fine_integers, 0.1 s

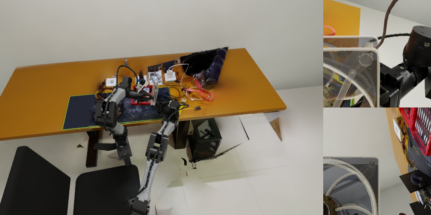R 283 371 152, -38 92 -9, -28 -20 -94, 36. L 251 353 229, 91 -35 -21, -28 -92 29, 4. Camera 24 -494 1152, 21 62 -76, 94 -33 0
28300,37074,15174,-16878,-395,5571,3643,25084,35304,22938,21688,-721,16565,417

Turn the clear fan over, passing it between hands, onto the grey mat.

27911,37529,15044,-16869,-166,5619,3554,25084,35298,22947,21698,-710,16552,0
